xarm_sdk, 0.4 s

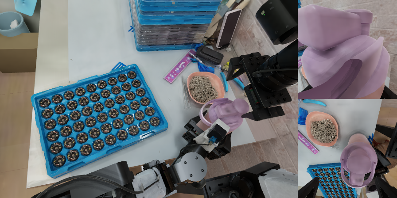R 207 -279 216, 12 2 -99, -99 -3 -12, 95. L 181 -268 95, 61 -79 3, -79 -61 0, 82. Camera 65 6 566, 42 -18 -89, -20 -97 10
right.set_servo_cartesian([206.5, -279.2, 216.5, -173.2, 0.7, -88.0])
right.set_gripper_position(850)
left.set_servo_cartesian([181.0, -268.2, 95.2, -5.5, -88.5, 132.9])
left.set_gripper_position(732)

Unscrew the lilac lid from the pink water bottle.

right.set_servo_cartesian([195.8, -270.2, 209.1, -176.7, 0.0, -91.3])
left.set_servo_cartesian([181.6, -266.1, 90.6, -43.4, -88.7, 171.2])
left.set_gripper_position(580)
